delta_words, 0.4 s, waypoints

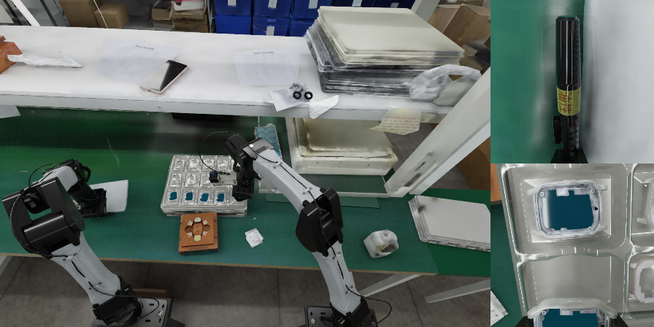R -2 721 432, -18 98 4, 5 -3 100, 50. L -507 811 390, 1 100 -1, -17 1 98, 8. Camera 1466, 2 79 62, 100 -2 0

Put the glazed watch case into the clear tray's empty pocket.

R left 12 up 4 away 6 ccw 3 tipleft 1 close 41 L right 4 down 8 near 4 tipaway 0 close 8
